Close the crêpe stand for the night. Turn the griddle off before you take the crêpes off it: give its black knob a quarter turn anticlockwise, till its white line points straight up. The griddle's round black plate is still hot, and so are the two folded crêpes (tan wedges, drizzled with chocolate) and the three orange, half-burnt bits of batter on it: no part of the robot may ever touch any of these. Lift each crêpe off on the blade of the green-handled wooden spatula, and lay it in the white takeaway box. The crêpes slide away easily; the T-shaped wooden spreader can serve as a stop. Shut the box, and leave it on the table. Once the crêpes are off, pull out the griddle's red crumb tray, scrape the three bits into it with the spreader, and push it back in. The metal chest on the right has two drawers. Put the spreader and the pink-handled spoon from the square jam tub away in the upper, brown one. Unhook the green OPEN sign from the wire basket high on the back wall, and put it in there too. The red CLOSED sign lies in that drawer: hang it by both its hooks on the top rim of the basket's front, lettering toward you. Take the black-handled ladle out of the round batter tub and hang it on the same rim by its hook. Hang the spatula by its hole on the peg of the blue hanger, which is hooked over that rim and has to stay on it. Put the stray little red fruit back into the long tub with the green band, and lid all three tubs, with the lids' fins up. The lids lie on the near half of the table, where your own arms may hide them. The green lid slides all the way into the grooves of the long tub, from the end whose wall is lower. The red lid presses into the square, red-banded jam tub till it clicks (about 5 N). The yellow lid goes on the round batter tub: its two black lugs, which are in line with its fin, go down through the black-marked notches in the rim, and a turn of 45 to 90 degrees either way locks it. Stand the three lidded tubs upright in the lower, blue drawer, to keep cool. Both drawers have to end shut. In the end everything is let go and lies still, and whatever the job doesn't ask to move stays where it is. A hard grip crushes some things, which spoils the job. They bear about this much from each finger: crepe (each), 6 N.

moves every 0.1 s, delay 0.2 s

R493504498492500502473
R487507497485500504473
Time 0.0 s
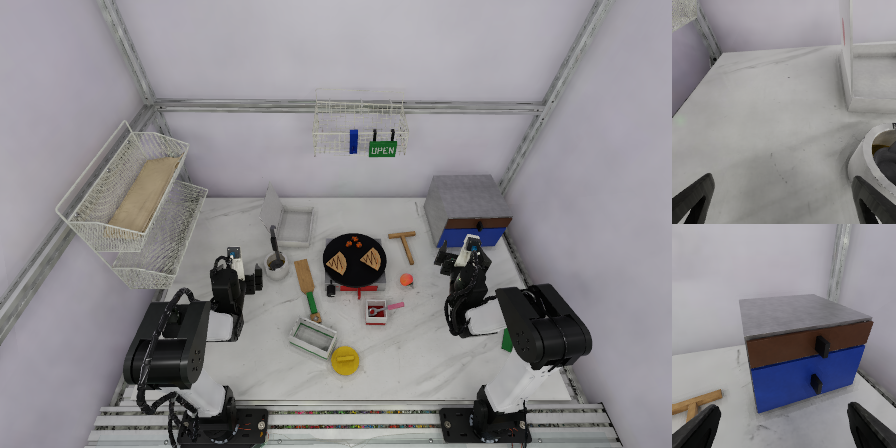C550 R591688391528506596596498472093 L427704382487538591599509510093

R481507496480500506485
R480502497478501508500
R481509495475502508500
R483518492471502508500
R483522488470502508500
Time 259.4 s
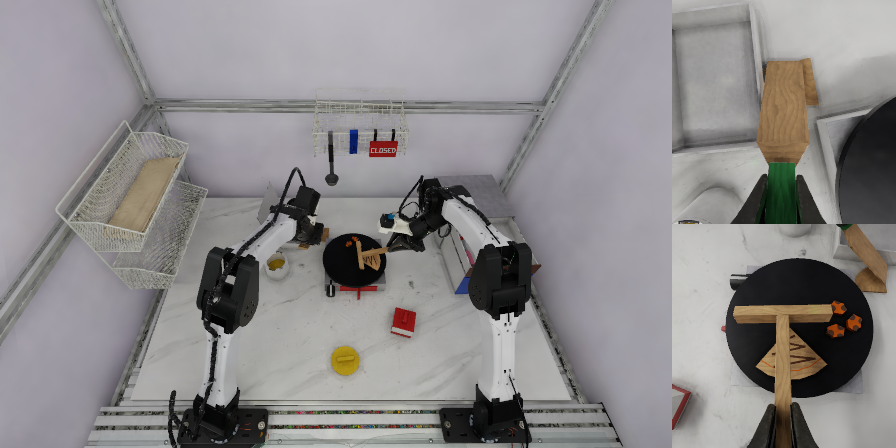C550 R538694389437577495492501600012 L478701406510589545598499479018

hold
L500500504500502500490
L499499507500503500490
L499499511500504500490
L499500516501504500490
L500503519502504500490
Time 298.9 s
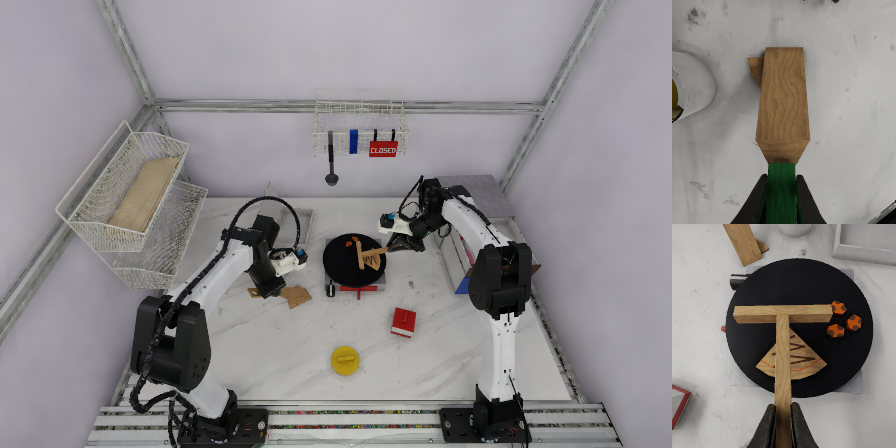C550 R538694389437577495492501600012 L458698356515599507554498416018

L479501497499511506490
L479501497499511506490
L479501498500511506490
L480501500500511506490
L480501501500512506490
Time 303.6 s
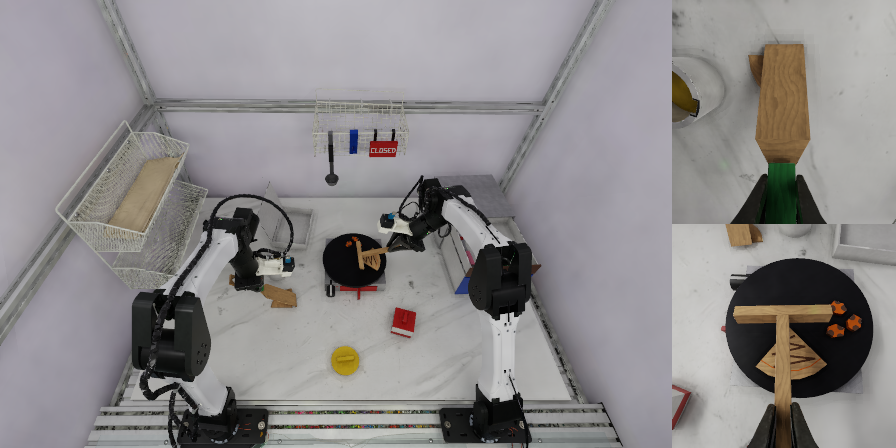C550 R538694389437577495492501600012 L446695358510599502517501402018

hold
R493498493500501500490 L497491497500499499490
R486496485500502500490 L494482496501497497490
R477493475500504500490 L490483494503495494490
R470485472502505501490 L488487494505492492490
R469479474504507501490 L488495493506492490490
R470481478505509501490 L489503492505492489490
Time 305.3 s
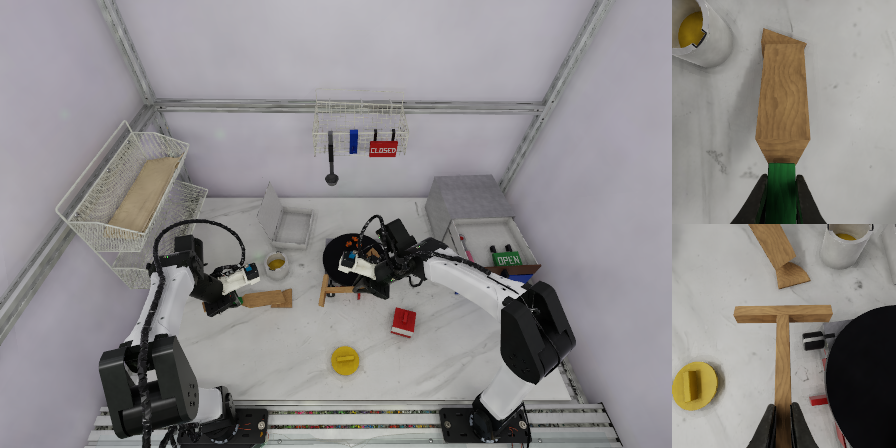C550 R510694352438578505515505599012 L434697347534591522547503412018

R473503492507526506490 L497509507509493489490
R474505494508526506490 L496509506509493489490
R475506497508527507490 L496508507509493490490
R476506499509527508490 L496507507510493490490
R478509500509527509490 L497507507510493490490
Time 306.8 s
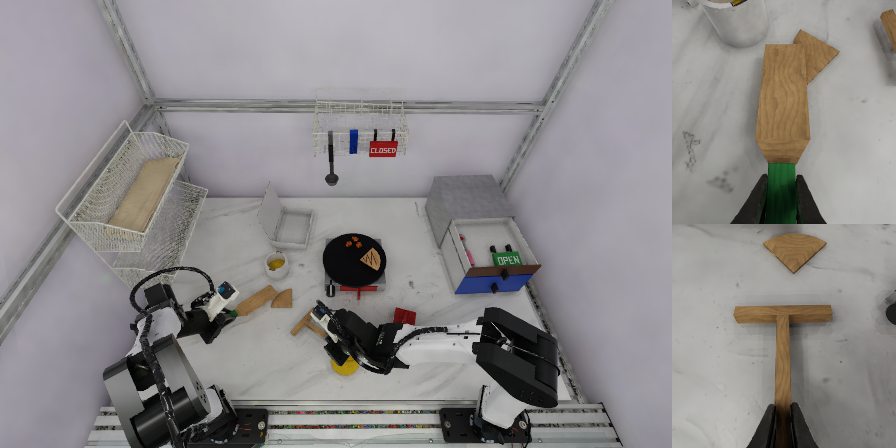C550 R493715332449576541563502577012 L429711345549572549570501429018

R496496506503502503490 L498507512505497494490
R498499503 L498509510504497494490
L499507507503497495490
L499505508503498495490
L499506507503498495490
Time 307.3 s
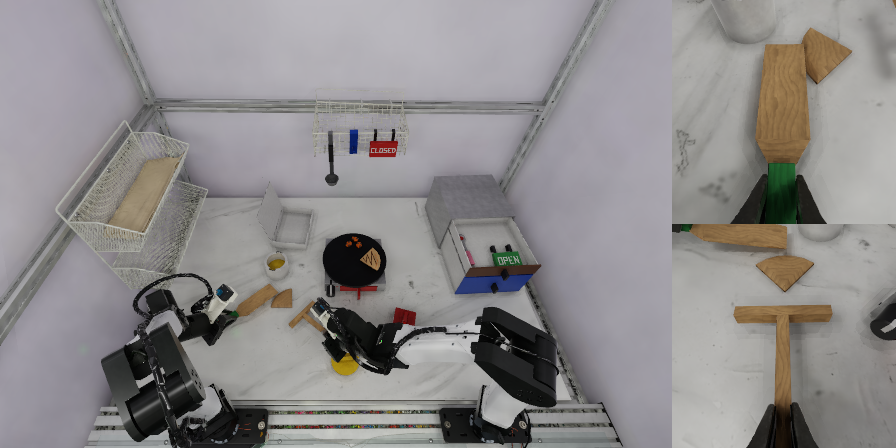C550 R491713335447572545566501575012 L428715346550569553572501431018

L499508507503497495490
L499509506503497495490
L500505506503498495490
L499502506502498496490
L500500505502499496490
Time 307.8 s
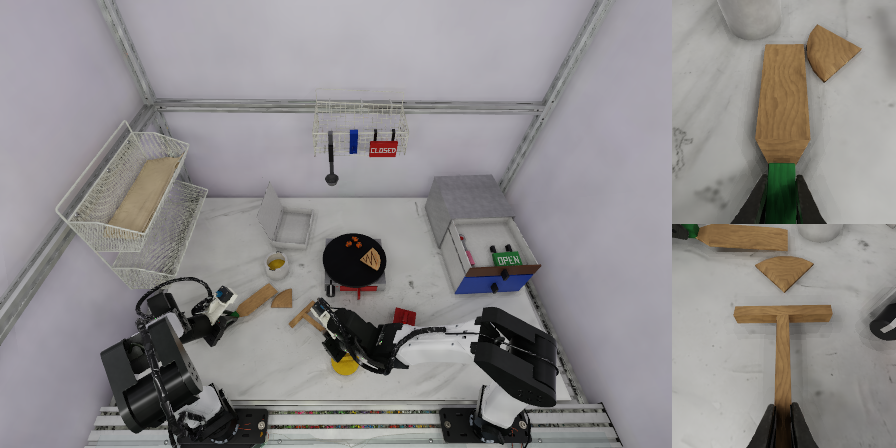C550 R491713335447572545566501575012 L428718347550567555574500432018

L501500504501499496490
L501501504501499496490
L501501504501499496490
L501500503501499497490
L500499502
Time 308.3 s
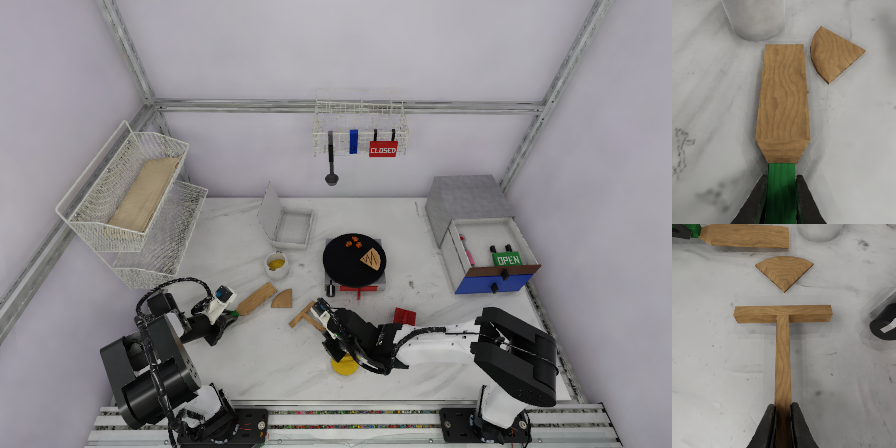C550 R491713335447572545566501575012 L427718348550566556574500433018

hold
hold
hold
hold
hold
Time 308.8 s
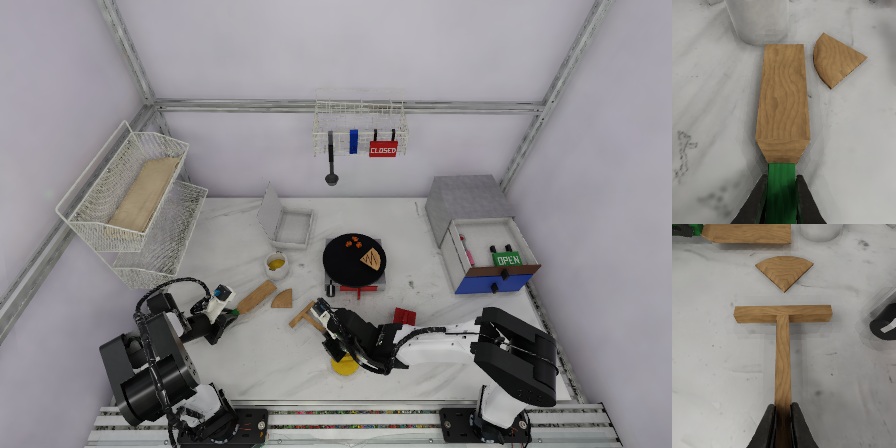C550 R492714335447572545566501575012 L428718349551564557575499434018

hold
R499503500 L501503499
R499506502 L501505500
R498508503 L501506500
R496507503 L501505502
R495505504 L501504502
R494503505502500503490 L501505502
R493503506502500503490 L501505502
R493503506502500503490 L501505502
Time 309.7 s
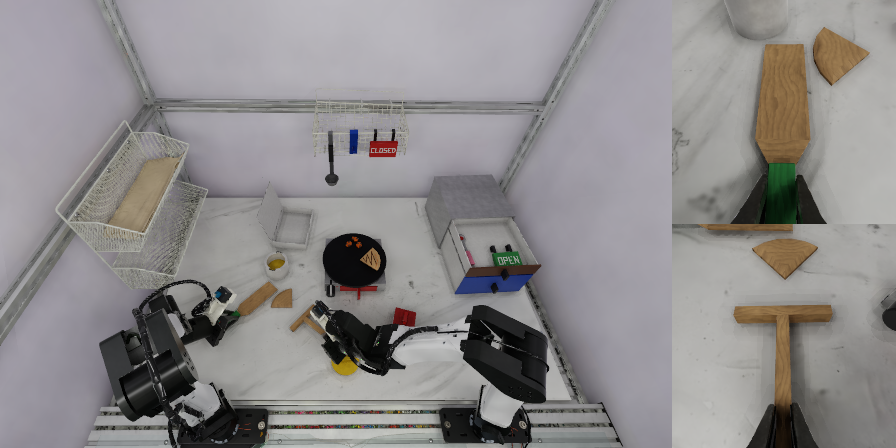C550 R492718334449574544565501576012 L428720348551564557575498434018

R494500506502500502490 L501504503
R497500505 L501503502
R498499504 L502503501
R499499504 L502503500
R499499503 L503502499
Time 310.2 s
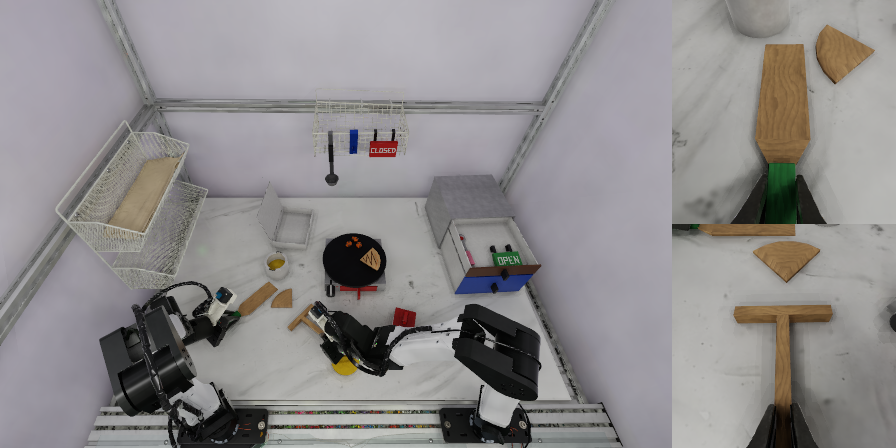C550 R490719335447573544565501576012 L428721349551564558575499434018

R499499504 L504502498
R499499503 L506502496
R499499503 L508502495
R499499502 L509502494
R499499501 L509501493
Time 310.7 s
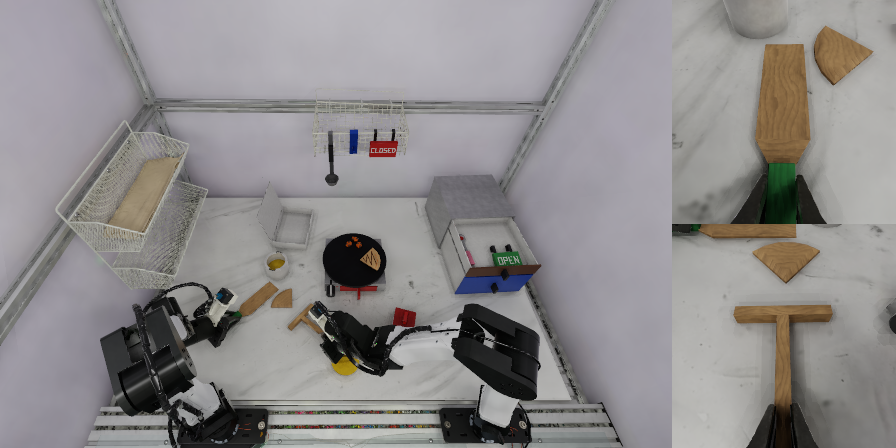C550 R490719336447572545565501576012 L429721349552563558575498434018

L507501494
L506501494499500503490
L505501495499500504490
L505501496499500504490
L504501497499499504490
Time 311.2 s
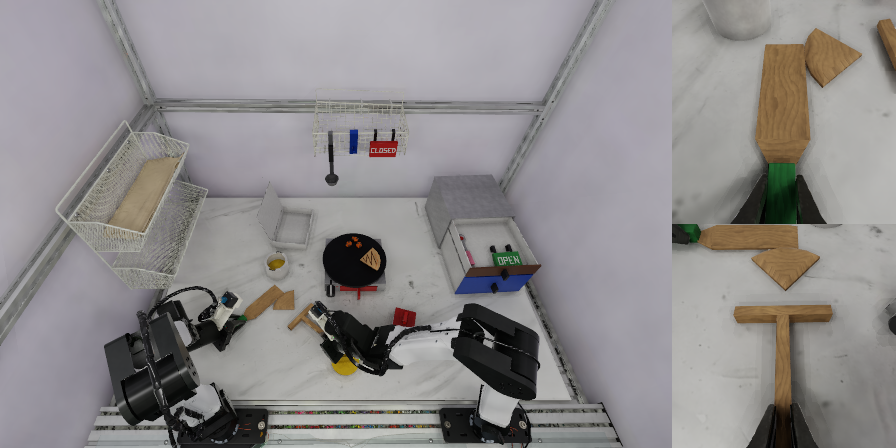C550 R490719336447572545565501576012 L433721346553562557575497434018

L502501498500499504490
L500501500500499504490
L498501502500499504490
L499500504500500504490
L499500505500500505490
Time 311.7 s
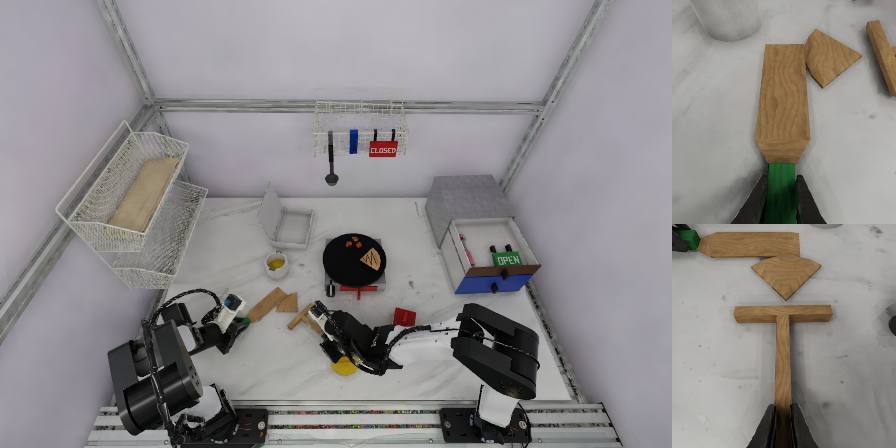C550 R490719336447572545565501576012 L435721345554562557575496434018

L500500506500500505490
L499499507500499505490
L498499508500499505490
L498499508500498505490
L497499507500498505490
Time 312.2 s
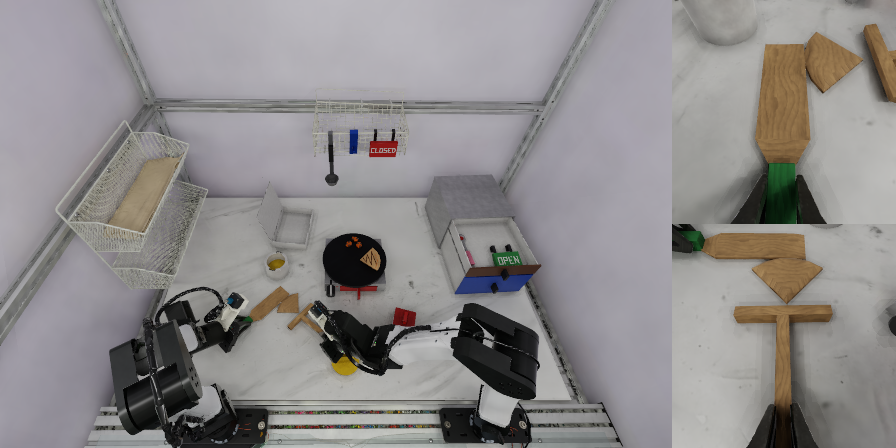C550 R490719336447572545565501576012 L437721346554562556574496433018

L495499506501498505490
L494500505501499505490
L494500504501499505490
L494500504501499505490
L494500504501499505490
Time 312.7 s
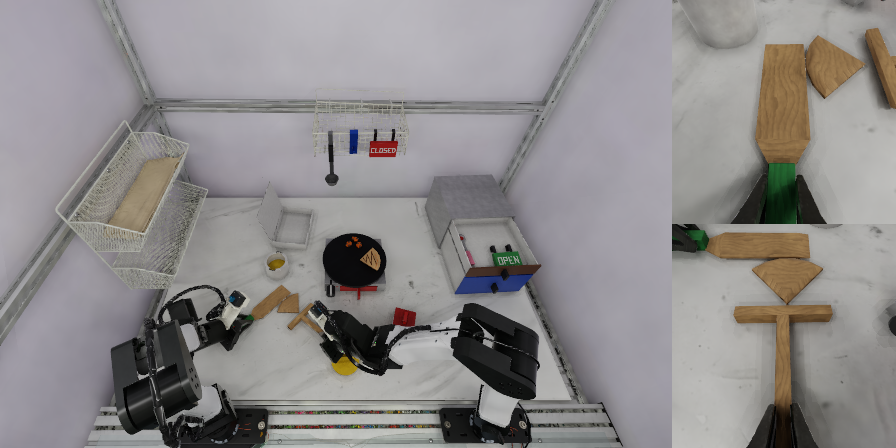C550 R490719336447572545565501576012 L438721347554563556575496434018

L495500503501499505490
L496500503500499504490
L497500502
L498501501
L498501500
L498501500
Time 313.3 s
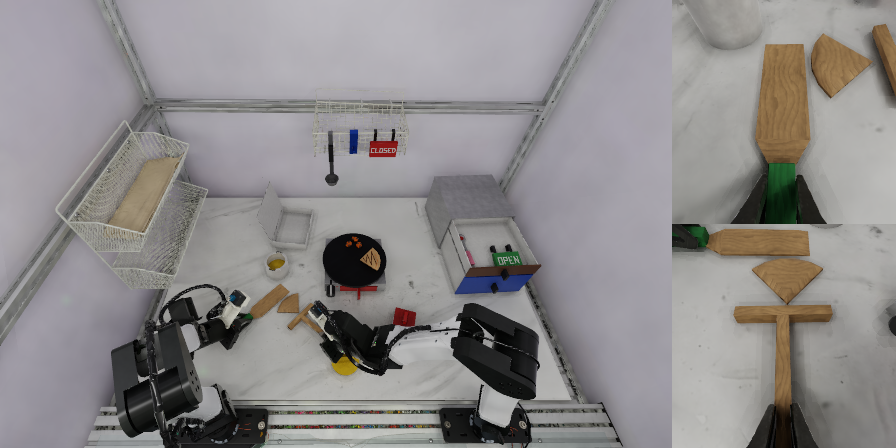C550 R490719336447572545565501576012 L437721347551564557575499434018

L498501500
L498501500
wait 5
R498501501 L500502499
R497502502500501501490 L500504499
R496502503 L500504499
R495504504 L500503499
R494503505 L500503499
R494502506 L500503499
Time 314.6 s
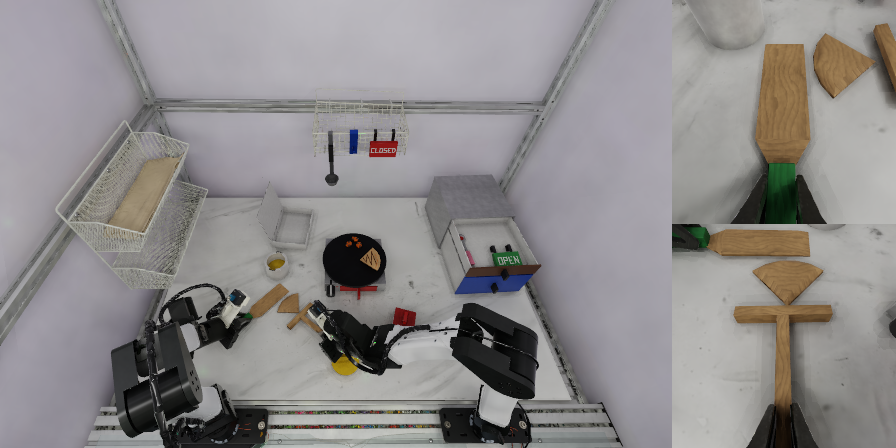C550 R489719336447572545565501576012 L436721348551564557575499434018

R494502506 L501503499
R495502506 L501503499
R495503507 L501503499
R496503507 L500503499
R496504506 L501503499
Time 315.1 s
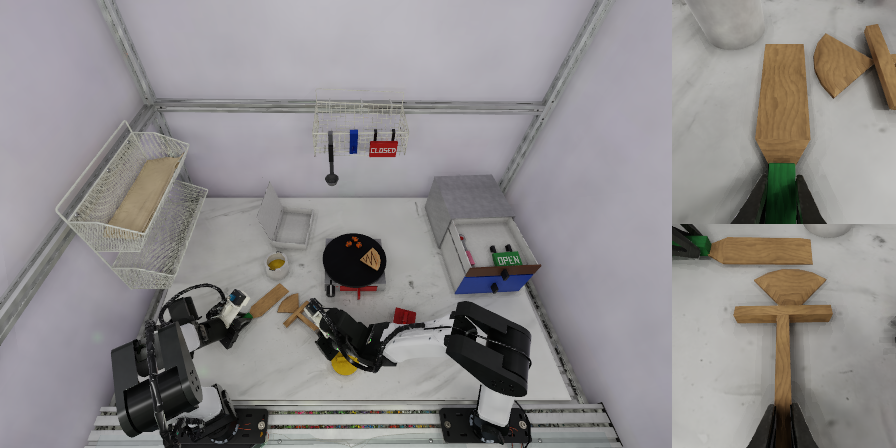C550 R486719338447571545566501576012 L436721348551564558575499434018

R496504506 L501502498
R498505504 L501502498
R500505503 L501502498
R501506501 L501502498
R501506500 L501502498
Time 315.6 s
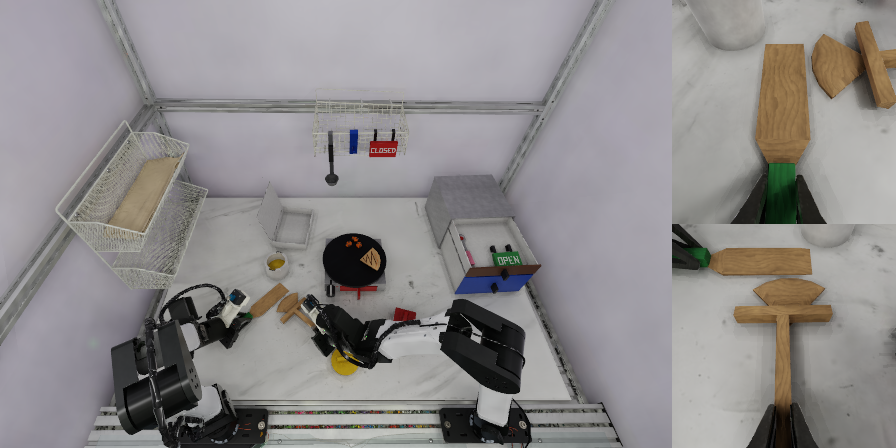C550 R485718340447571546566501575012 L436721348551564558575500434018

R501504501 L501502498
R501503501 L500502498
R502501501 L500502498
R502500500 L500501498
R502498500 L500501498
R501497500 L500501498
R501495501 L500501498
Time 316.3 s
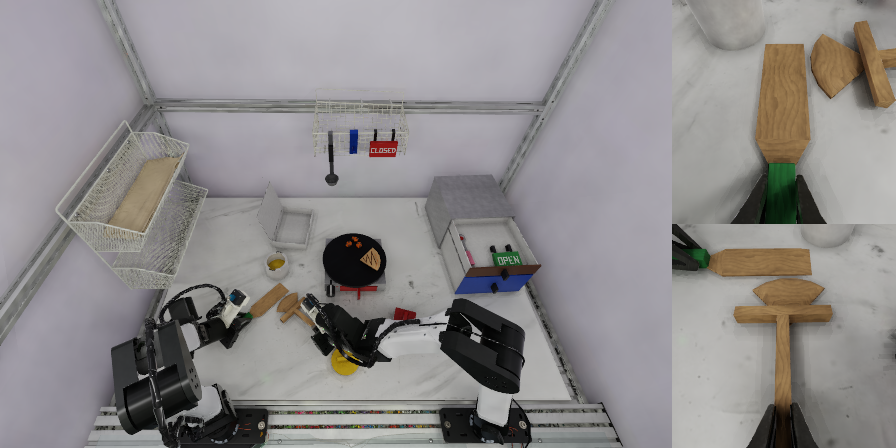C550 R484718340447571546566501575012 L436721348551563558575499434018

R501494501 L501501498
R501493501 L501501498
R501491501 L501501498
R501490501 L500501498
R500489502
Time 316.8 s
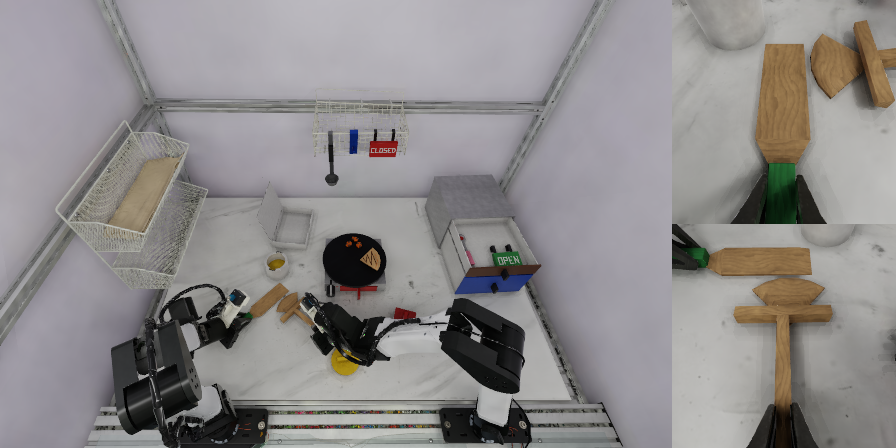C550 R484718340448572545566501575012 L436721348551564558575499434018

R500487502
R500486502
R499485502
R498484503
R498482503
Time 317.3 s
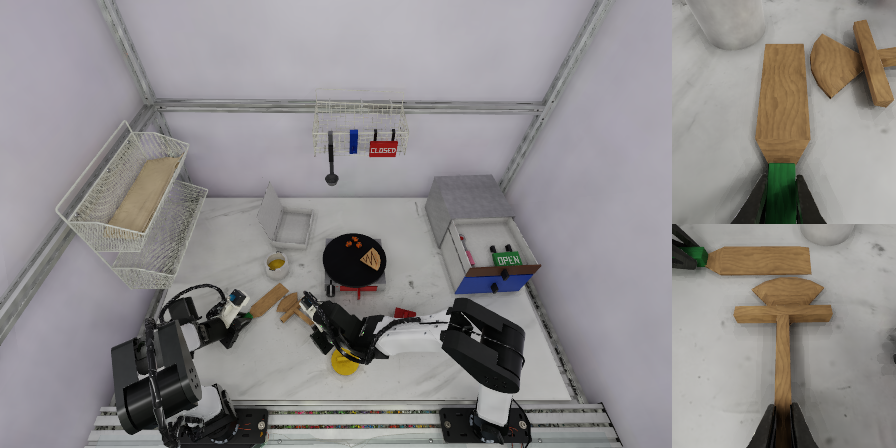C550 R484717340449573545566501575012 L436721348551564558575499434018

R497481503
R497481503502500503490
R497480503502500503490
R496479504502500503490
R496478504502500503490
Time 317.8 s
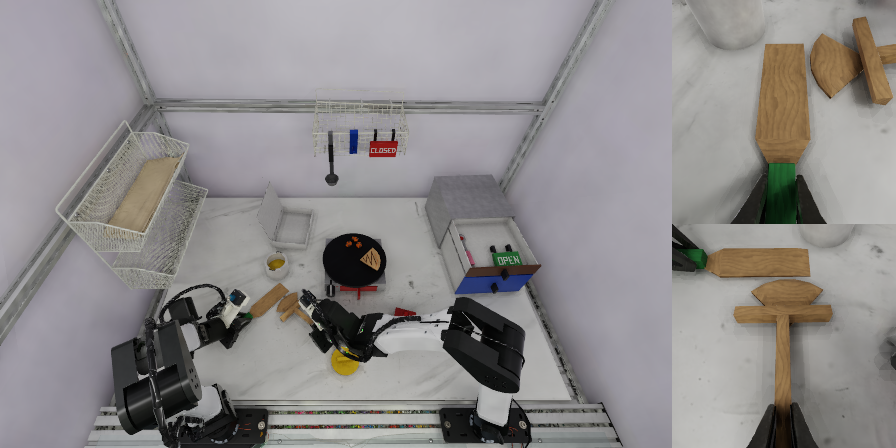C550 R484716341450574544566500575012 L436721348551564558575499434018

R496478505502500503490
R497479504502500503490
R497479505502500503490
R496479505502500503490
R496479505502500503490
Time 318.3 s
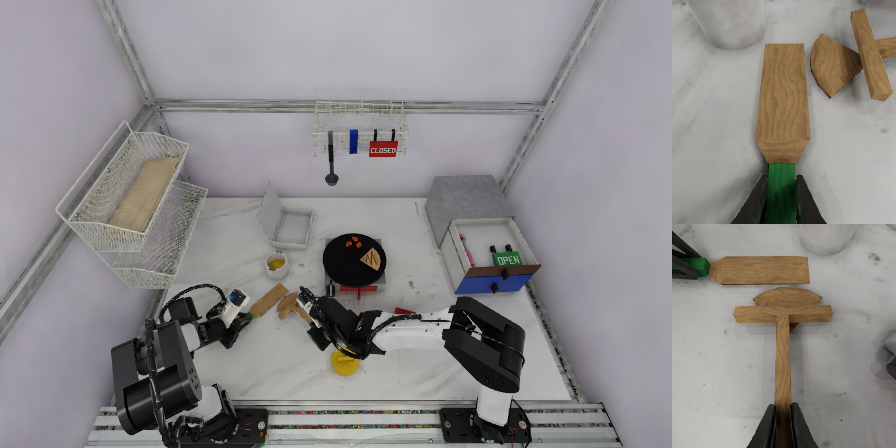C550 R483714342450574544567500575012 L436721348551564558575499434018

R495479505502500503490
R496481505502500503490
R496482505502500503490
R496483505502500502490
R496483505
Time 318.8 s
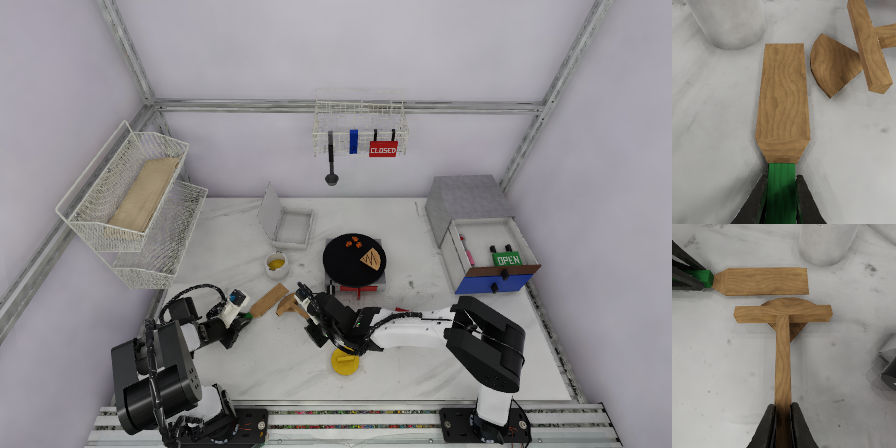C550 R481712343449574545567501574012 L436721348551564558575500434018

R495483506
R496486506
R496488506
R496490506
R496492506
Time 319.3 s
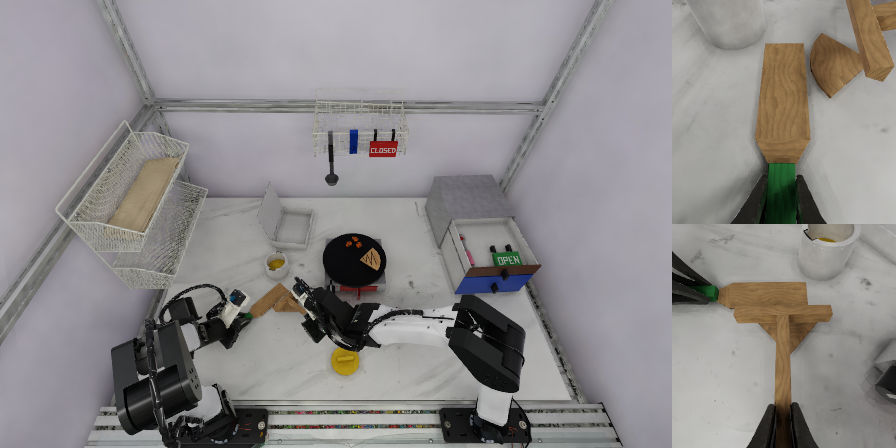C550 R479708345448572546567501574012 L436721348551564558575500434018

R495494507
R495497507
R495499506
R495501506
R495501506
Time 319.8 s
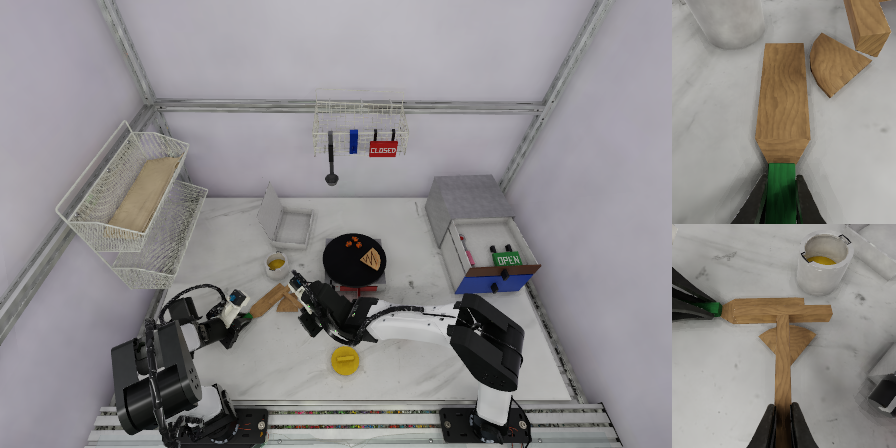C550 R477704347448571547567501574012 L436721348551564558575500434018

R494501507
R494501507
R494502507
R494503506
R494503506
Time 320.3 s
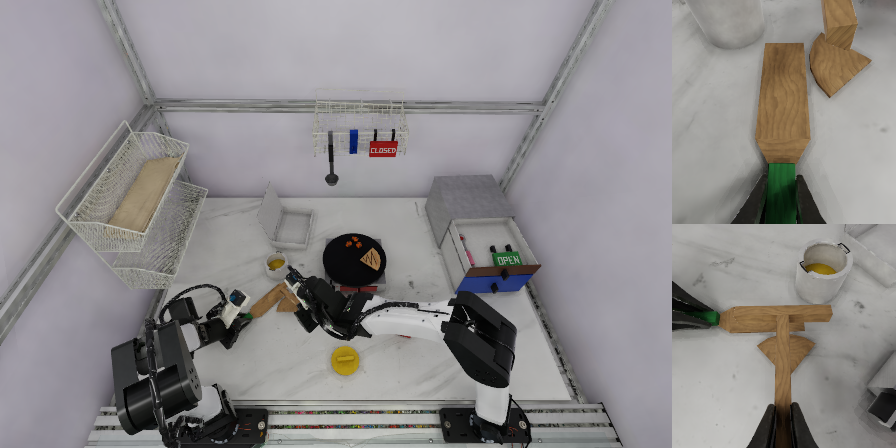C550 R474704350448571547568500574012 L436721348551564558575499434018

R494503506
R493503506
R493503507
R493503507
R494503507
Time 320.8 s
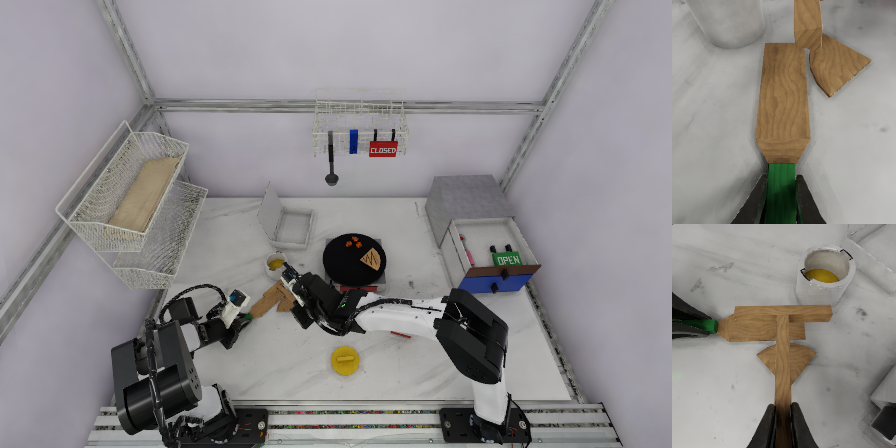C550 R472704352448572547568500574012 L436721348551564557575499434018

R495503506
R495502505
R496500504
R496499504
R497498504
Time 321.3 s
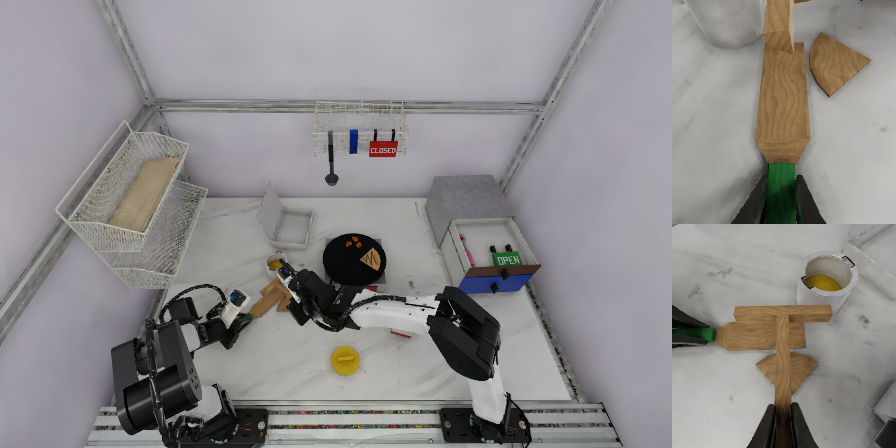C550 R469704354448572547568500574012 L436721348551564557575499434018

R498498504
R498499503 L500498501
R498499502 L500496501
R498499502 L500496501
R498499503 L500497501
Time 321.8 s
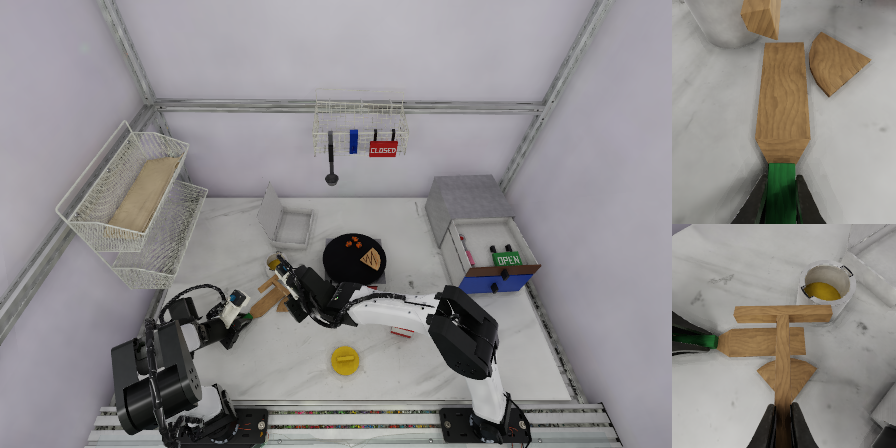C550 R468702355448571547568500574012 L437721347551564557575499434018

R498501502 L499497502
R499502502 L499497502
R500503501 L499497502
R500503501 L500497502
R500503501 L500497503
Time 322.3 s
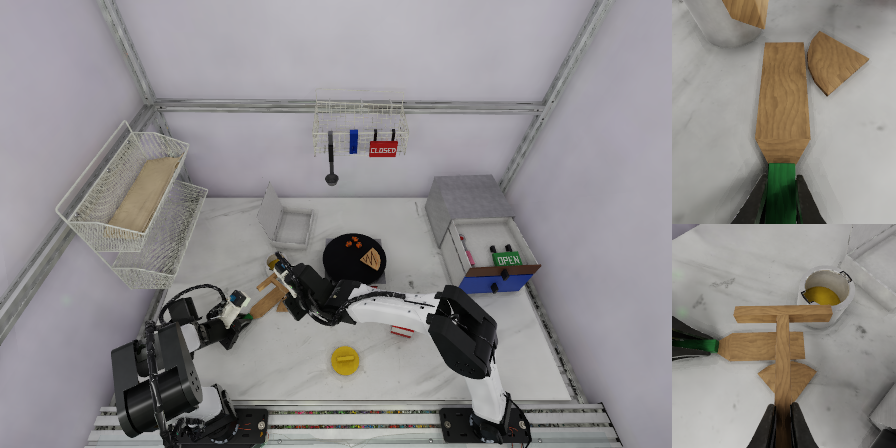C550 R468701356448572547568500574012 L437721347551564557575499434018

R500503501 L499497503
R499502501 L499497503
L499497503
L499498503
L499498503
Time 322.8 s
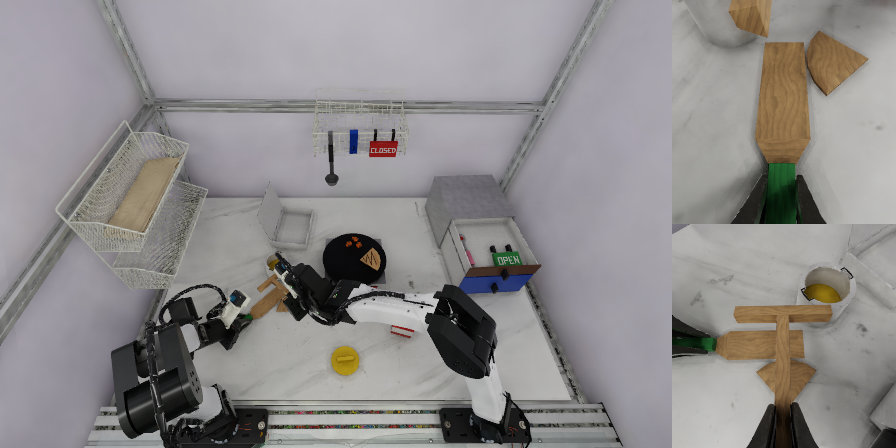C550 R468702356449572546567500574012 L437721347551565557575499434018

L499498503
L499498503
L498498503
R503501498500500501490 L499498503
R507503496 L499499502
R510504494501500502490 L499499502
R513506492 L499499502
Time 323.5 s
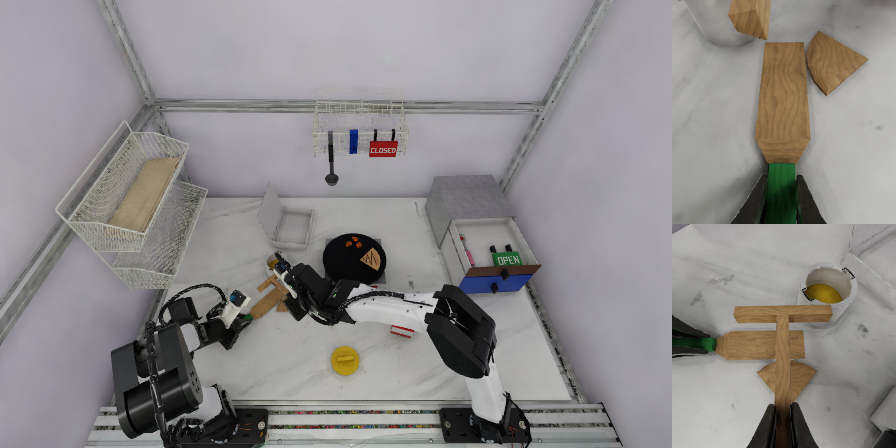C550 R468702356448572546567500574012 L437721347551565557575498434018

R513500491502500503490 L499499502
R510489492503500505490 L499499502
R509482493504500507490 L499499502
R508480493505500507490 L499499502
R508483492504500507490 L499499502
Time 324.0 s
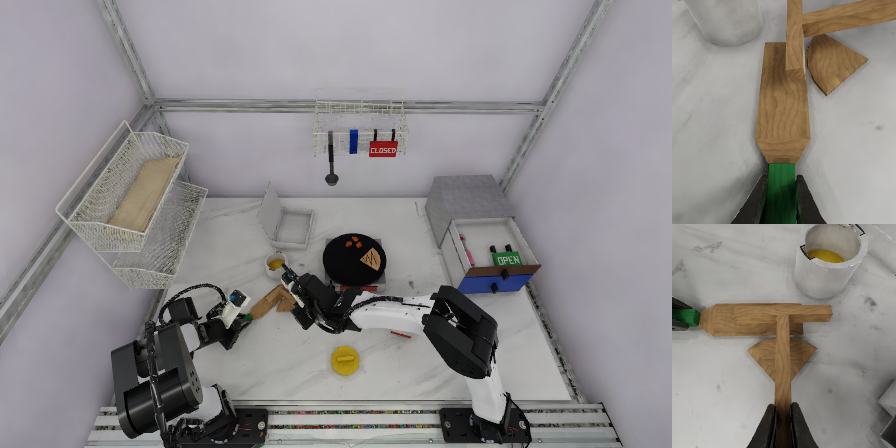C550 R473710353451575545567499574012 L437721347551565557575498434018

R509487491504500506490 L499499502
R510489490504499505490
R510489490504499505490
R509487491504500506490
R509487491504500506490
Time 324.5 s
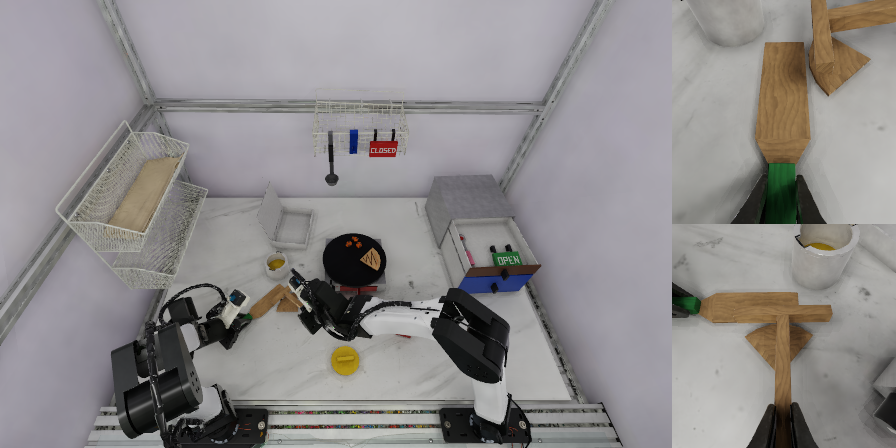C550 R478712350449573546567500574012 L436721347551565557575499434018

R509488491504500506490
R510488491504500506490
R509489490504500506490
R509489490504500506490
R509489490504500506490
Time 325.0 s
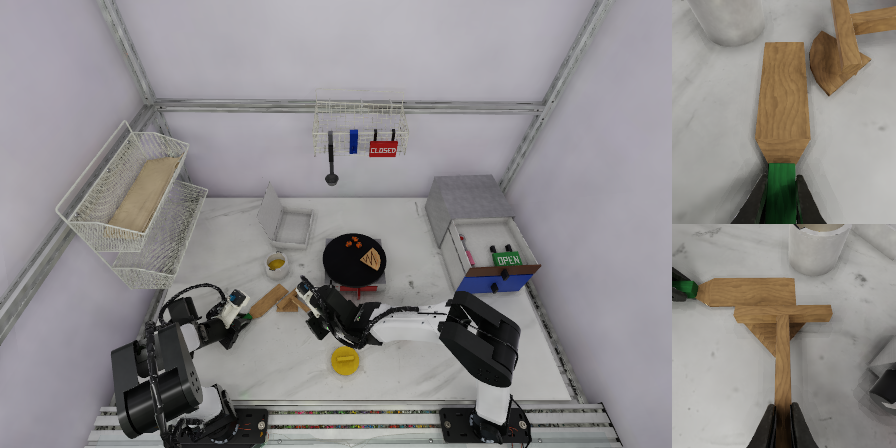C550 R482713348448572547567500574012 L436721347551565557575499434018

R509489490504500506490
R508490490504500506490
R508490490504500506490
R507491490504500505490
R507491490504500505490
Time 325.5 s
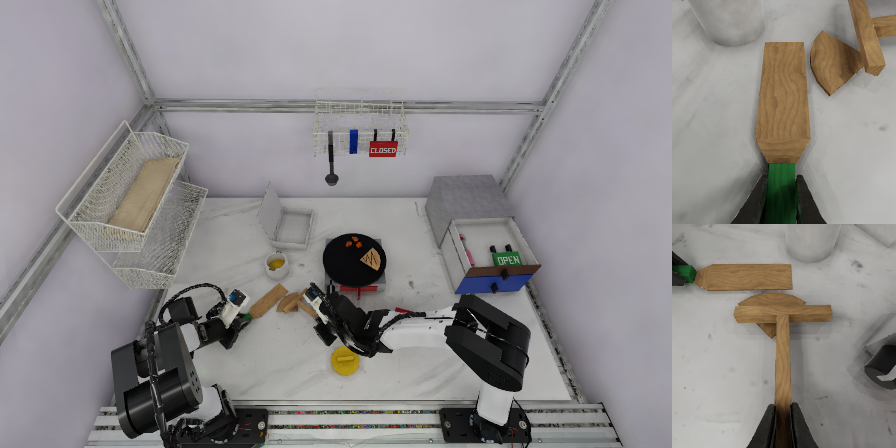C550 R487715345447570547567500575012 L436721347550565557576499434018

R505491492504501505490
R505492493505501506490
R505492494505501506490
R505493494504501505490
R504492494504501505490
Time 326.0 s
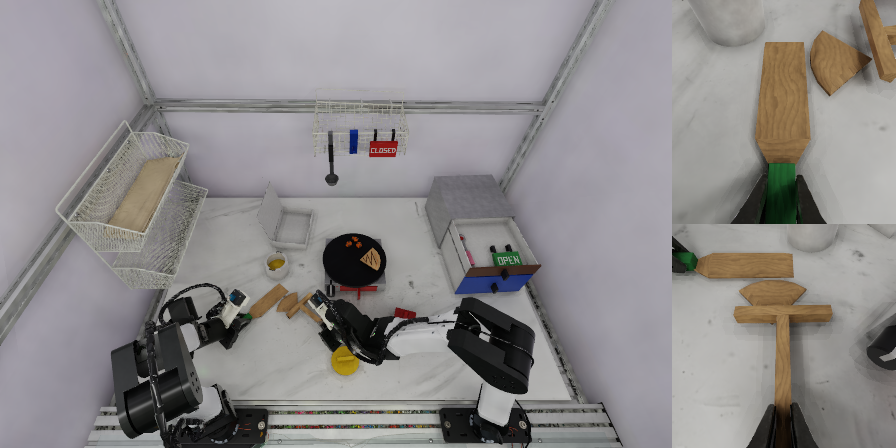C550 R489718342446569548566500575012 L436721347550565557576499434018

R503491495504501506490
R503494494504501505490
R503495495504501505490
R502495495504501505490
R503498495504501505490
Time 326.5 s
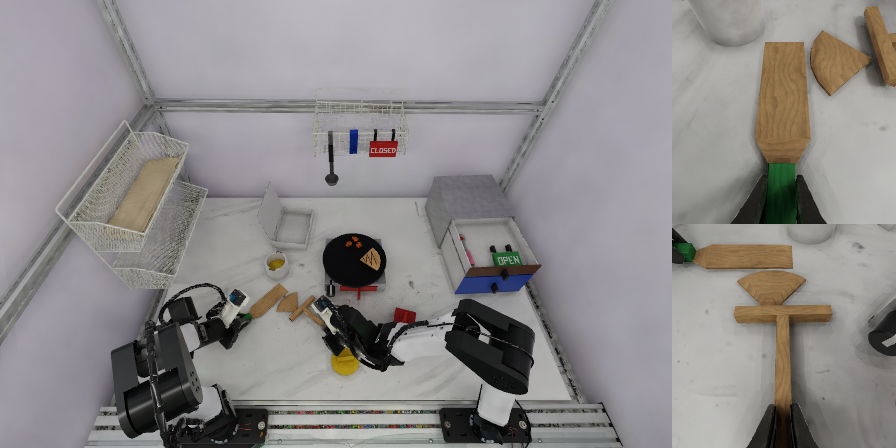C550 R491719341444567549566500575012 L436721347550565557576499434018

R503501496503501504490
R502503496503501503490
R502506497
R503510496
R505510495
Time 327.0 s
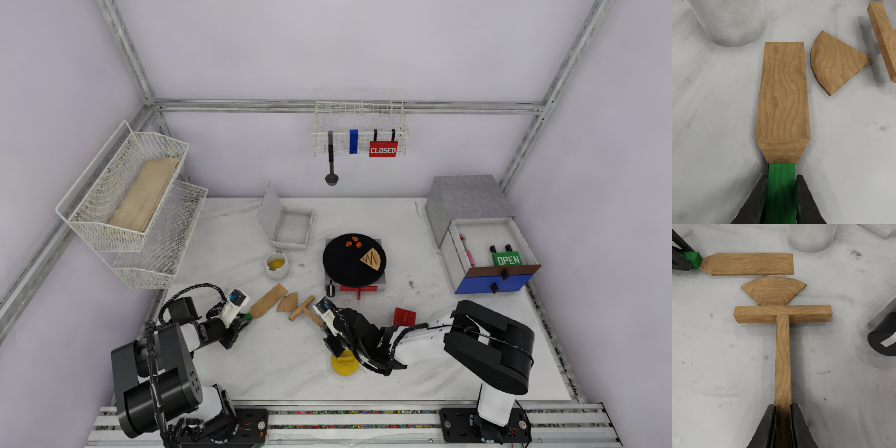C550 R490719341441563551566501575012 L436721347550565557576499434018

R505507495
R504504495
R504503495
R505504495
R505505495
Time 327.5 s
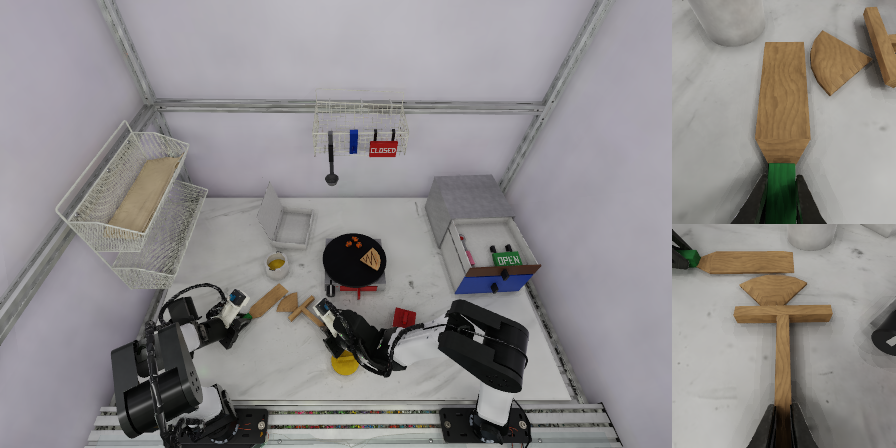C550 R490720341441563551566501575012 L436721347550565557576499434018

R504504496
R502501499
hold
hold
hold
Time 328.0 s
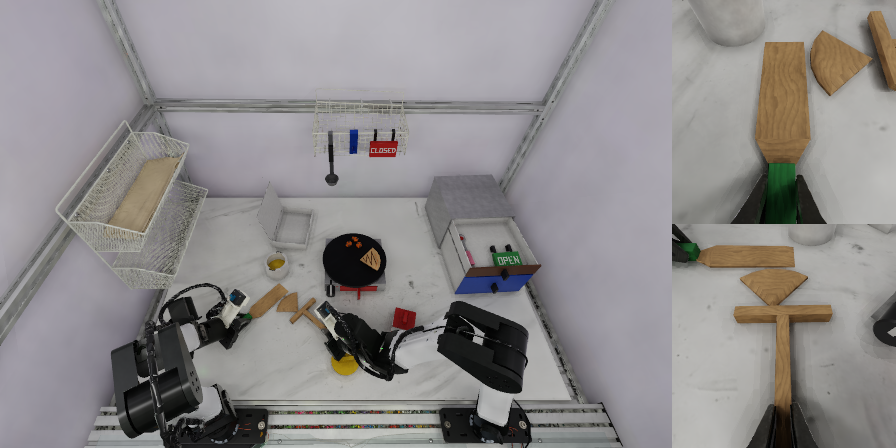C550 R491721340442563552566500575012 L436721347550565557576499434018

hold
R499502499 L501500500
R498503499499499500490 L502500501499501500490
R499503499 L502499502
R499502499 L503499502499501501490
R499502499 L503500501498500502490
R499502499 L503501500497500502490
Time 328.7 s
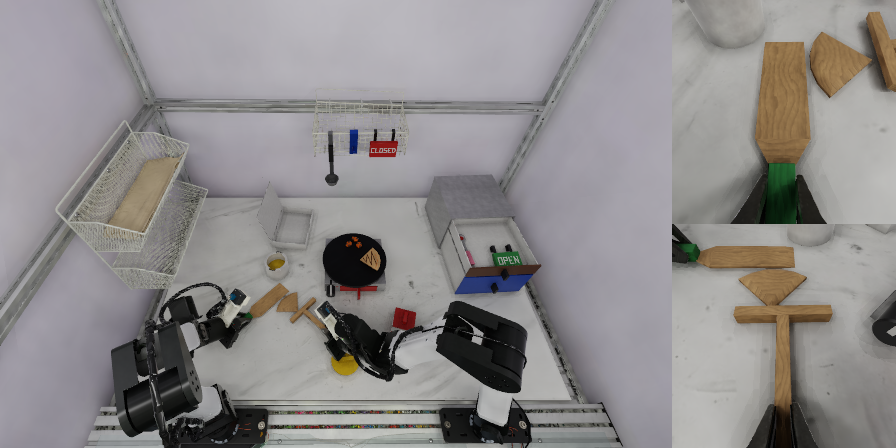C550 R491722340442562552567500574012 L437721348551565556575499433018

R499502499 L502500501497499502490
R499502499 L501500501497499502490
R498502500 L500501500497498502490
R496502502 L499501499497498502490
R495501504 L498501498498498502490
